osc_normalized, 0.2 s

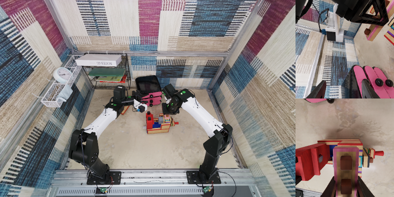R 338 -84 208, 22 16 -96, 7 -99 -15, 31. L 405 47 280, 36 -91 -21, -32 9 -94, 53. Camera -105 47 911, 63 -1 -78, -1 -100 1

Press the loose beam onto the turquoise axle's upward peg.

[0.001, 0.000, -0.060, -0.042, -0.003, 0.011, 1.00, -0.002, 0.025, -0.013, 0.029, 0.028, 0.035, -0.21]
